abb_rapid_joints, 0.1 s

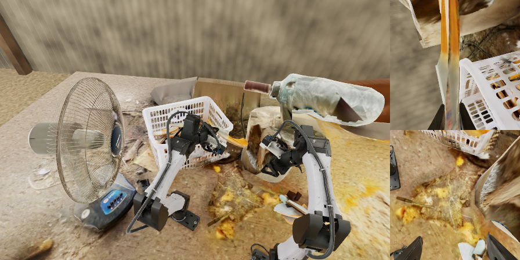R joints 18 86 101 -87 -29 -52, 253 -64 290, 12 55 -83, 97 -26 -2, 70. L joints 5 47 59 -33 22 108, 289 197 336, 90 -28 -33, -26 25 -93, 14. Camera -343 -53 951, 64 37 -67, 50 -87 0
T_ROB_R: MoveAbsJ [17.7,86.0,101.4,-86.9,-28.6,-51.9], vmax, fine, tool0;
T_ROB_R: g_MoveTo 70.3;
T_ROB_L: MoveAbsJ [5.4,47.5,59.0,-32.7,21.8,107.6], vmax, fine, tool0;
T_ROB_L: g_MoveTo 14.2;

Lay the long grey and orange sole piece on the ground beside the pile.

T_ROB_R: MoveAbsJ [19.1,89.0,103.8,-89.0,-30.9,-56.7], vmax, fine, tool0;
T_ROB_R: g_MoveTo 69.3;
T_ROB_L: MoveAbsJ [-6.1,40.7,50.6,-29.9,10.0,104.7], vmax, fine, tool0;
T_ROB_L: g_MoveTo 0.0;
